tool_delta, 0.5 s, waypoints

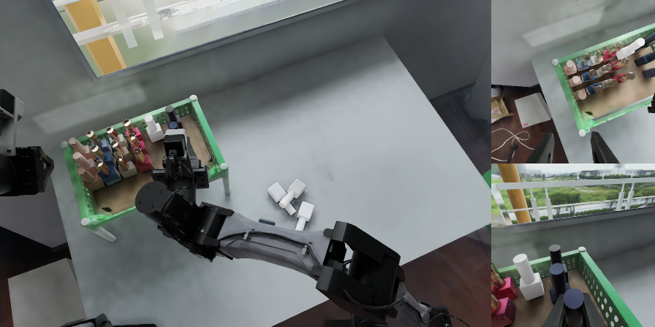R -126 674 329, -6 17 98, 100 2 6, 17. L -338 551 230, 0 87 49, 100 -2 4, 38. Camera 878, 0 92 39, 100 0 0

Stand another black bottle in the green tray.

R497500500500500500522 L500500500500500500499
